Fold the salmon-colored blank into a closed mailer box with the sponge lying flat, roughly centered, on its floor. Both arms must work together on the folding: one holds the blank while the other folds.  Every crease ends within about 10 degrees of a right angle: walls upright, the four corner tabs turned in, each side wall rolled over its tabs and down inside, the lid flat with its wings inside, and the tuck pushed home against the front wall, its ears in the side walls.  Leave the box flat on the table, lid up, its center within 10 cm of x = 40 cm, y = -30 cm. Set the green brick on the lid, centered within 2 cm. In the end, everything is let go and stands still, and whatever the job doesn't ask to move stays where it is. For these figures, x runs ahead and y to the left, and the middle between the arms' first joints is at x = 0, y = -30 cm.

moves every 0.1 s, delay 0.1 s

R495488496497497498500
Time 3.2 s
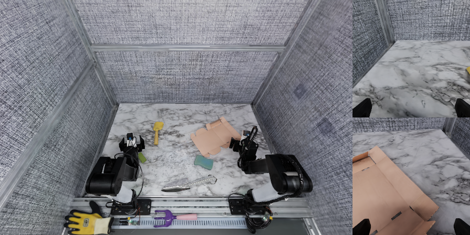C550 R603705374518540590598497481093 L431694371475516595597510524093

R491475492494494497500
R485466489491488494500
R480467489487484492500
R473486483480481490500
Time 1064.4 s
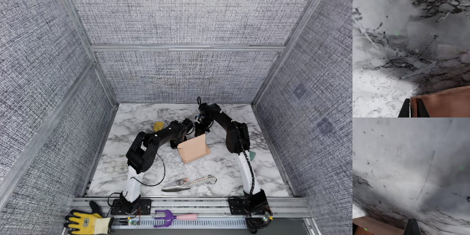C550 R531717386457589483589544506000 L502714364498599513599500514009

R477467512506505514500 L501510511499504501500
R480462513507504514500 L501510512499504501500
R482460512507503513500 L500511513499505501500
R484461510506502513500 L499511513499506501500
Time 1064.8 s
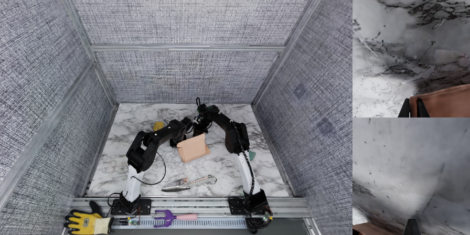C550 R529718387455588484589546503000 L502714366499599513600500510009

R485460509506501513500 L499511511499505501500
R485460509506501513500 L500511509499503501500
R485460509506501512500 L502510507
R487462509506501511500 L502510506
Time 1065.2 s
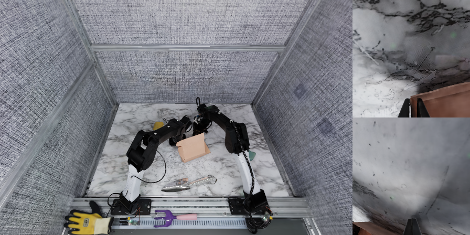C550 R528718387453587484588548503000 L501715367499599513600500506009

R489465508506501510500 L502510506
R491470508506501508500 L502510506
R495481506504500505500 L502509505
R498495503 L501506503
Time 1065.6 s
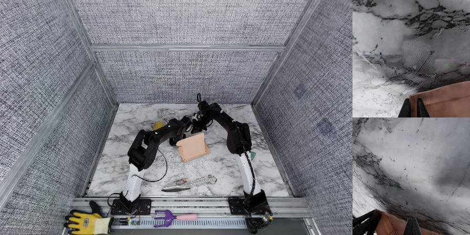C550 R525708389446583490583555505000 L501717368499599512600501506009

R501504501 L501502502
R502508498
R502508498
R502508498
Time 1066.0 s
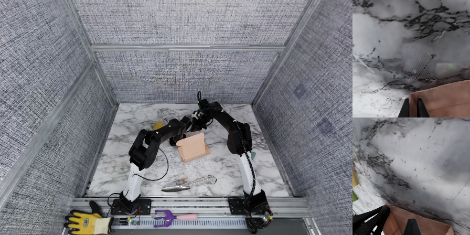C550 R525707390445583491583556506000 L502717368499599512600501506009

R502508498
R502508498
R502508498
R502508498
R502507498
R516506502499497499500
R531505506500493500500
R534502507500492500500
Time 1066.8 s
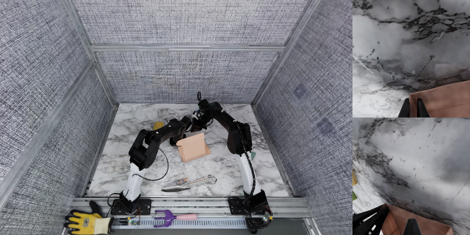C550 R527708389446583488583555508000 L502717369499599512600500506009

R536497508501492502500
R531493503501491502500
R524494493501490503500
R519497485500490503500
